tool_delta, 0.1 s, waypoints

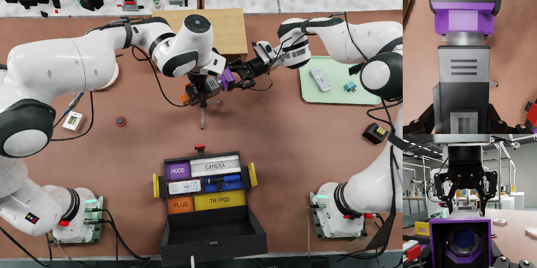R 101 858 531, -90 0 -44, -44 0 90, 69. L -18 843 474, -1 100 0, 46 1 -89, 66. Camera 1048, 0 94 33, 100 0 0

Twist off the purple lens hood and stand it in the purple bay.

R503500466501500500459 L503499505500500501460
